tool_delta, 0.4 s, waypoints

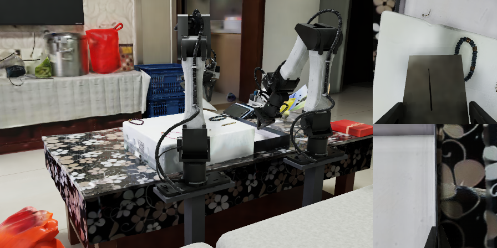R 298 414 1473, -30 83 46, 85 1 53, 2. L 52 266 1346, 19 97 17, 72 -2 -70, 72. Camera 447, 0 26 96, 100 0 0

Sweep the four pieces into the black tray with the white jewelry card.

R501501503498501501498 L446518484500498502483
